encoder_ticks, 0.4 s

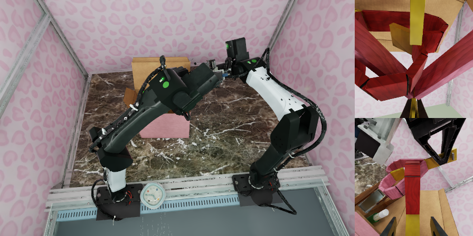R joints 16 94 91 -36 -76 -89, 321 -45 347, -8 99 -15, 63 17 75, 45. L joints -64 108 135 -90 -72 114, 296 53 418, 92 27 -29, -30 95 -7, 6. Camera -164 39 869, 52 -2 -85, -8 -100 -3
2227,3121,3079,1636,1184,1033,45,1315,3278,3587,1025,1234,3350,6

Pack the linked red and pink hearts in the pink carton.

2285,3095,3040,1763,1246,1141,40,1314,3273,3587,1028,1236,3347,0
